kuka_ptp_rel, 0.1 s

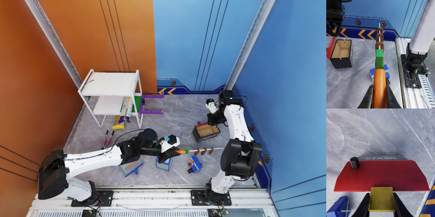R joints -10 96 89 -68 -8 -27, 356 -347 180, 28 9 -96, 30 -95 0, 32. L joints -62 87 58 5 25 7, 157 -130 222, 4 -92 -38, -100 -7 4, 18. Camera -125 -63 879, 64 0 -76, -1 -100 -1

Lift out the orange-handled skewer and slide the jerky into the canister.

R: PTP_REL {A1 -0.32, A2 -0.76, A3 -1.07, A4 0.90, A5 -0.55, A6 -0.41}
R: GRIP(0.0)
L: PTP_REL {A1 0.85, A2 -3.00, A3 -1.35, A4 -2.31, A5 0.77, A6 0.63}
L: GRIP(0.0)
